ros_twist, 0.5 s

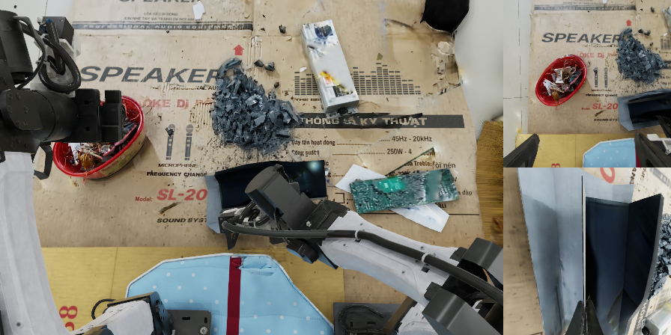R 230 13 53, 43 29 -86, 86 15 48, 2. L 279 267 335, 49 1 -87, 0 -100 -1, 92. Camera 3 2 854, 35 6 -93, 2 -100 -5

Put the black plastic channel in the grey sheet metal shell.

right_twist: {linear: {x: 0.000, y: 0.000, z: 0.000}, angular: {x: 0.01, y: -0.01, z: -0.01}}
right_gripper: {position: 0.000}
left_twist: {linear: {x: 0.000, y: 0.000, z: 0.000}, angular: {x: 0.00, y: 0.00, z: 0.00}}
left_gripper: {position: 0.092}
